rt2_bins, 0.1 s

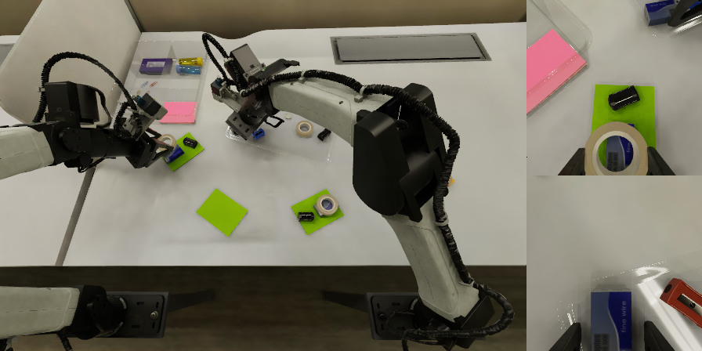R 448 67 21, 26 37 -89, 81 -59 -1, 47. L 370 253 65, 48 -45 -75, -71 -70 -4, 46. Camera 59 -7 541, 42 2 -91, 0 -100 -3

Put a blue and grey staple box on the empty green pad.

0 128 128 126 128 128 128 129 128 128 126 128 128 128 159
